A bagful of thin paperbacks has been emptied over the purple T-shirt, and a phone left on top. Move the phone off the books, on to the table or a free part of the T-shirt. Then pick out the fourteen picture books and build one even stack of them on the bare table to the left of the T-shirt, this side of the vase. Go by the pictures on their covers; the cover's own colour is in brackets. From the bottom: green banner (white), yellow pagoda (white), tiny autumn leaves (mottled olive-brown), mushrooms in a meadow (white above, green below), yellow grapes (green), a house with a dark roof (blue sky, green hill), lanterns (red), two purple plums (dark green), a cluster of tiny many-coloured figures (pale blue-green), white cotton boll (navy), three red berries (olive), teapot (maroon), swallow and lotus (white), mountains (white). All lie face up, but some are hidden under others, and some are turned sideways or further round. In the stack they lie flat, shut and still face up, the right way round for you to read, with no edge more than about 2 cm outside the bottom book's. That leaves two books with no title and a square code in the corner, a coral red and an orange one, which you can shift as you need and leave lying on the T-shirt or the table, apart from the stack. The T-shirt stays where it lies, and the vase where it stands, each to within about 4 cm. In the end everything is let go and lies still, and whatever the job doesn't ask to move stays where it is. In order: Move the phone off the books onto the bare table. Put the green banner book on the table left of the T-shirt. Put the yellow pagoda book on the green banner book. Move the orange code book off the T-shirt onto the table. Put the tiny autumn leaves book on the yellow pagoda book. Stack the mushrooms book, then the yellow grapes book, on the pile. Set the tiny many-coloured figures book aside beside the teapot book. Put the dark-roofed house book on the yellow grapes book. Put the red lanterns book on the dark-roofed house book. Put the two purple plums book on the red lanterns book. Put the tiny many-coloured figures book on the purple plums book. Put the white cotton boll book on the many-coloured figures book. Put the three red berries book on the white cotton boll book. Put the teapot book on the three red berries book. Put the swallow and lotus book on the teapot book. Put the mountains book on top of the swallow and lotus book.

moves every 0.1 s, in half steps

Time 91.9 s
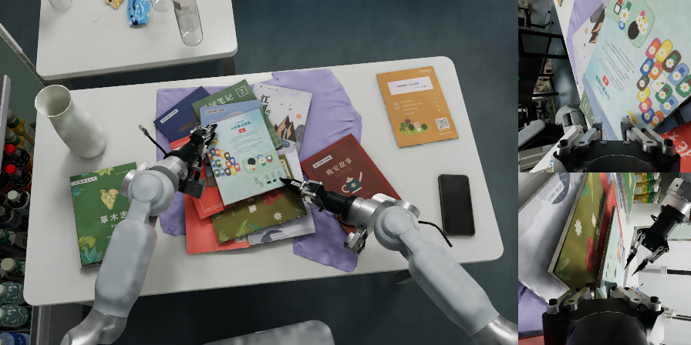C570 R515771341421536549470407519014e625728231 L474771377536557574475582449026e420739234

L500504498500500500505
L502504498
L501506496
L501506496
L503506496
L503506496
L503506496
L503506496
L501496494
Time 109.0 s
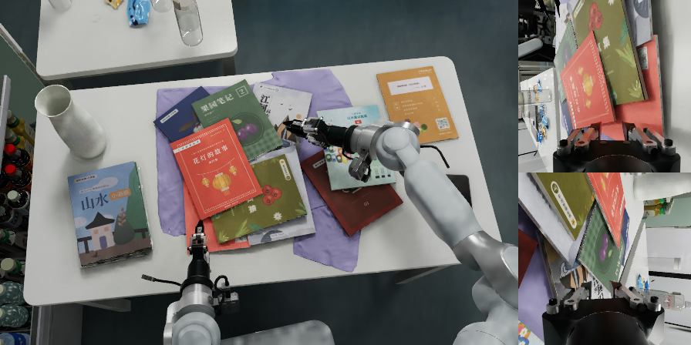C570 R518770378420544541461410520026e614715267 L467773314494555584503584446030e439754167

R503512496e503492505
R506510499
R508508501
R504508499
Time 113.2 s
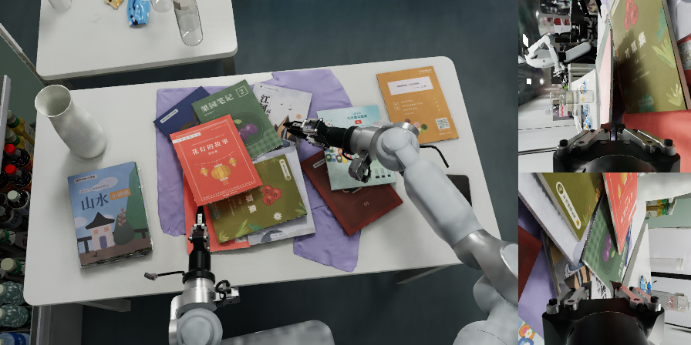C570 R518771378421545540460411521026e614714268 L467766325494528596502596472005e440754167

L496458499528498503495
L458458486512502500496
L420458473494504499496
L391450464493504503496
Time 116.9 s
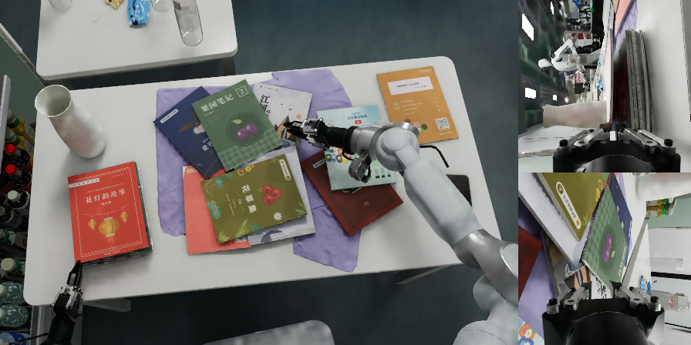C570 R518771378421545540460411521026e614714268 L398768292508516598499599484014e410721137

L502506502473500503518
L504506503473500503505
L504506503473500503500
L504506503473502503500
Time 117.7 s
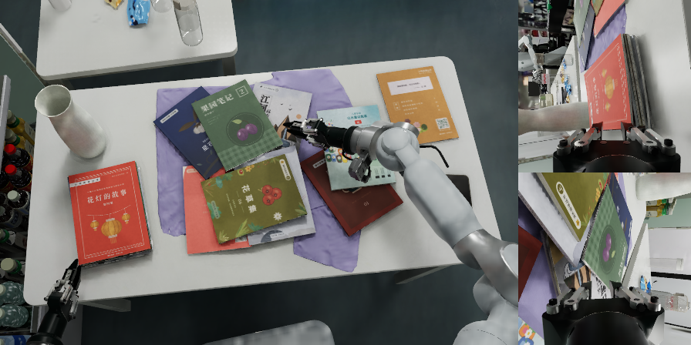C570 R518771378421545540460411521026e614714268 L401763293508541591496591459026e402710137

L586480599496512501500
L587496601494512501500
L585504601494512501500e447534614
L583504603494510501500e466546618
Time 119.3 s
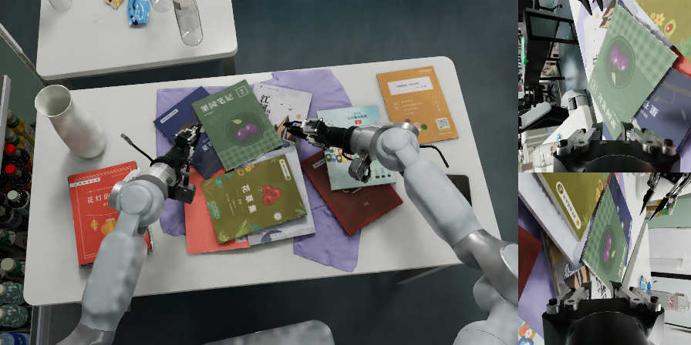C570 R518771378421545540460411521026e614714268 L465764374530554579481584449026e415739229

L555520577493506503500
L546518561493506503500
L525516539495504503500
L516514523
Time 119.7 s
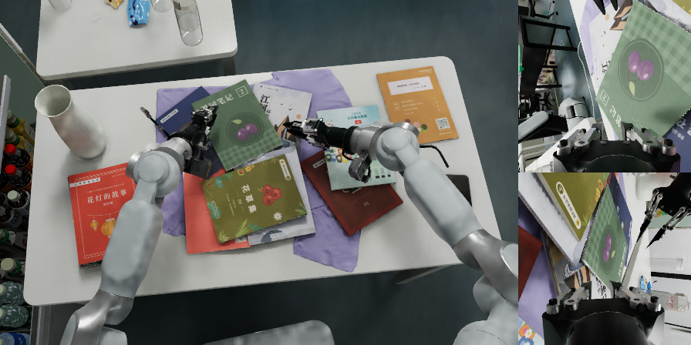C570 R518771378421545540460411521026e614714268 L475766388533557576478582448026e424735243

L507516507e497488514
L506512499e493490507
L498510498
L498510498
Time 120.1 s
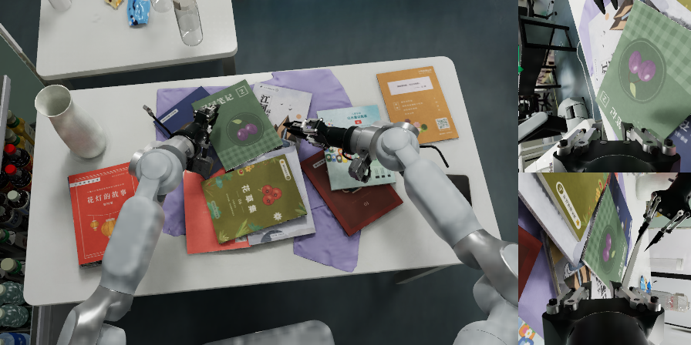C570 R518771378421545540460411521026e614714268 L476766388533557576477582448026e423733245

L498510498
L500508498
L500506498
hold
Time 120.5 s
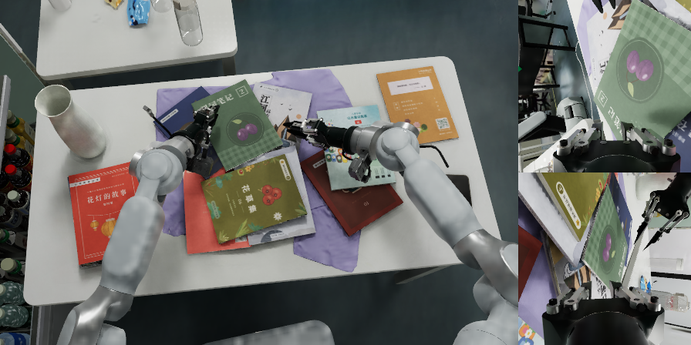C570 R518771378421545540460411521026e613714268 L476767388532557575477582447026e424734245

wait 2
R491510504501500504500 L504518501
R482520511505500507500 L508536501
R480532511504500509500 L511544498
R482534509503500509500 L509540497
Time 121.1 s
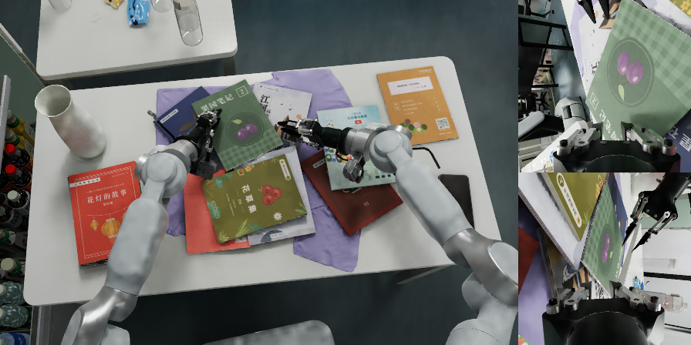C570 R515773380418540542464408517026e610717269 L477773388532557575477582447026e425734244

R493524505e485498514 L506528499
R500512500e500486512 L504524499e493494503
R496500509 L502514500e489490504
R485498514 L496510497
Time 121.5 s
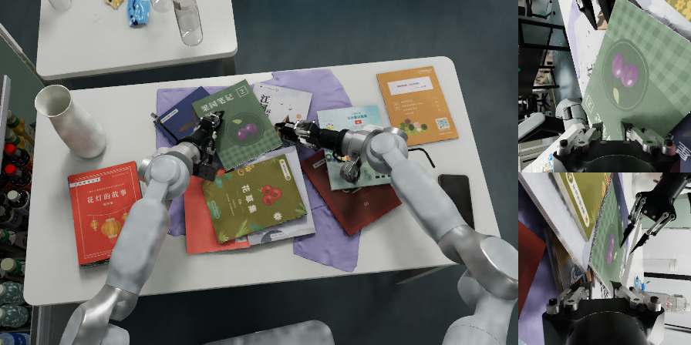C570 R513777381418539542466408517026e607716272 L478776389533557576477582448025e425734245

R475498514 L496510497
R475500514 L494510497
R479500514 L494510497498500500505
R483500513e487488518 L495510495498500500505
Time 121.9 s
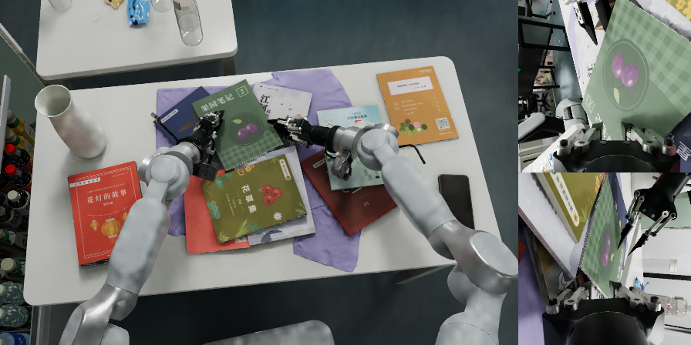C570 R508777383418538542466408518026e603717274 L478776389533556576477583448027e424734245

R486498510e489486518 L495510495
R491496506 L495512495e487490502
R487496504 L497512495e487490504
R485496505 L497512495
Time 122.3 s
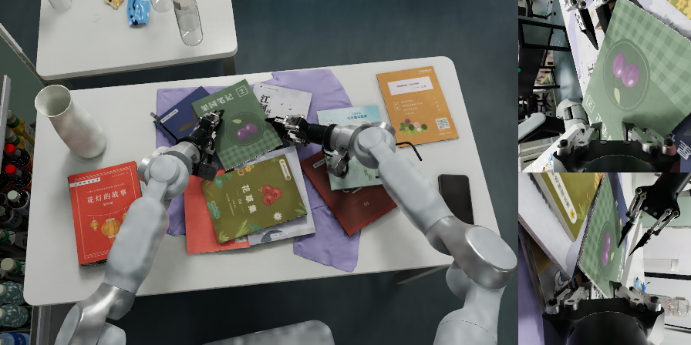C570 R507777385418539542465408518026e602715276 L478776389533556576477583448029e423733246

R481494507 L497512495
R481494507 L497512495
R485492503500498500474e492490513 L499512494
R487492502500498500474e496490509 L501512494
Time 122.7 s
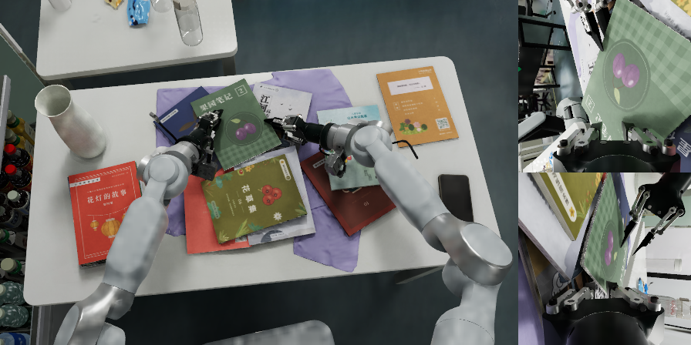C570 R505778386418540542464408518015e600715277 L477775389532556576477583448029e423732246

R487486502502498502484 L501512494
R490488500502498502487 L503516492
R490488500502500502487 L503516492
R490490500502500502487 L503516492
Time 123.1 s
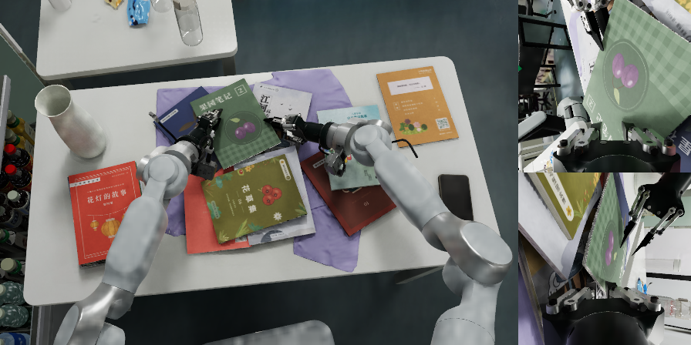C570 R505778386418540542464408518013e600714278 L477775390532556576478583449029e423732246

R492490501 L504516491
R492490499 L504516491
R492490499 L506516491
R492492499 L506516491
R492492499 L504516491
R492492499 L504516491
R492492499 L506516491
R492492499 L506516491
R492492499 L504504489
R492492499 L503490484
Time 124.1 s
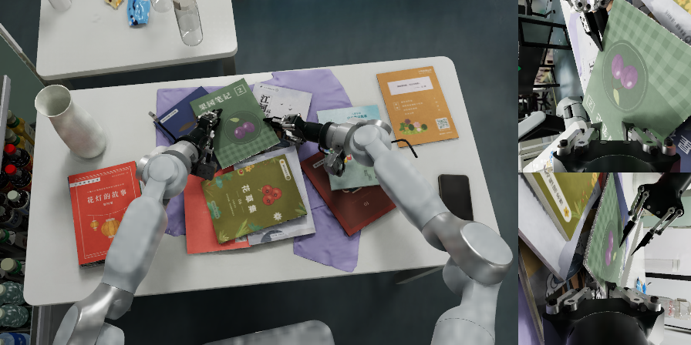C570 R504777386418539542465408517013e600714278 L477775389532557576477582448029e422733244

R494494499 L477476467500486500500
L450466452504472501500
R504500501501500504490 L434466437510464500500
R506494499503500509490 L427468434514458501500
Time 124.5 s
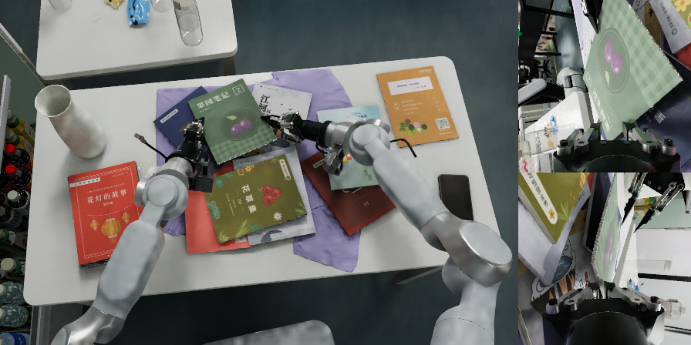C570 R503773386416535542469406516009e600714278 L464770379512555583488584447030e416737234

R508484499507500516491e504500499 L422478425512456500500
R511474498512500525493e503502496 L421476423512456500500
R514472499513502527495 L413476421512458500500
R512466500515502529500 L411478419512460502500
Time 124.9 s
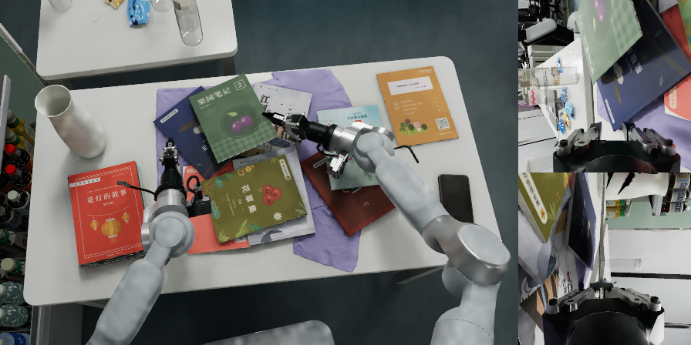C570 R503766385411515544487401506004e601715276 L444767363482547586503588452030e414743218

R485436481509512516500 L405478418511464504500e539550409
R466412463501524504500 L407480418512468502500e569562399
R434400427501528506497 L404488415513470498500
R409426406501532504497 L401486417512474500500
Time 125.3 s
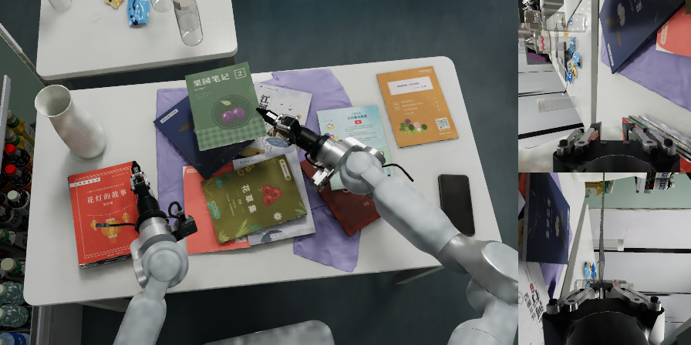C570 R500753382421511561491401505004e611716269 L427764349464540584510591461030e422752201

R400466388499532504497 L397484418511482504500e521512404
R402480391499532506497 L399486419512486502500e516504399
R402496393499526504497 L397488418512490502500
R401502395499520504497 L397486418512496502500
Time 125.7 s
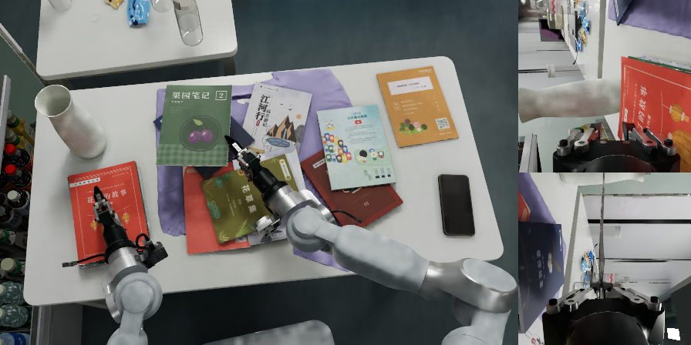C570 R479750360441510580494400507004e604728263 L403761331454531583511595470030e424752179

R408510402500516502497e423580468 L395484418511500504500e509480392
R406514400500510502497e409610420 L395486418511504504500e519478396
R414514405497504504497 L397490418512504500500
R421516410495498503497 L399488421510506502500
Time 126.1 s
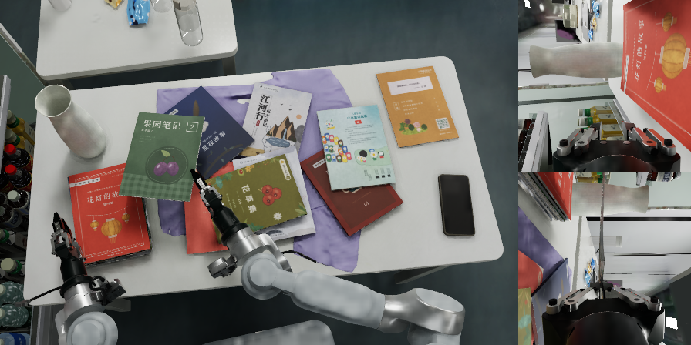C570 R462752342445510583494400508004e589744253 L386759316456524586509597477030e425747160

R422512415500490502497 L418490436508508501500
R418512412500484502497e455536447 L430492447508506501500
R412516427500476500497e458530454 L455494467506504499500
R409522443498472500497 L469496478
